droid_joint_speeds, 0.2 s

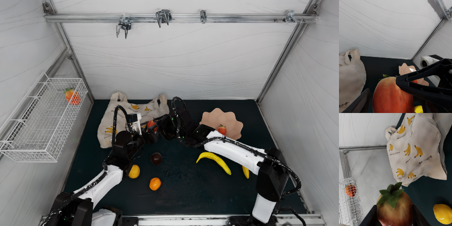R joints 49 105 89 -13 0 89, 360 119 253, 57 67 -47, -30 -36 -88, 47. L joints -18 70 31 35 17 -26, 359 137 252, 82 -56 -5, -48 -75 46, 71. Camera -128 74 902, 65 -1 -76, -1 -100 1

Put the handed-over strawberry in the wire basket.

[-0.01, 0.02, 0.01, -0.02, -0.03, -0.01, 0.57, 0.00, 0.01, 0.01, 0.02, 0.02, 0.00, 0.31]
